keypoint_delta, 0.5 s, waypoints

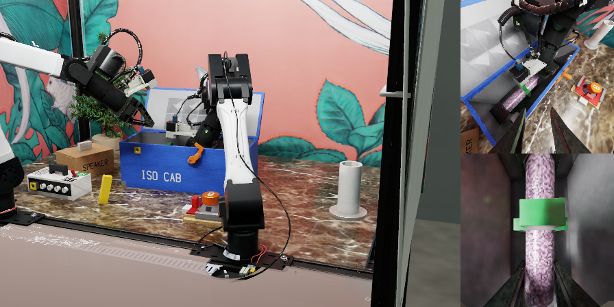R -115 464 1498, -48 87 14, 29 1 96, 38. L -219 324 1441, 72 62 32, 41 -1 -91, 38. Camera 518, 0 27 96, 100 0 0

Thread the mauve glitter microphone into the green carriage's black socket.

R477499507514502536492501463 L501500500502499496498499504
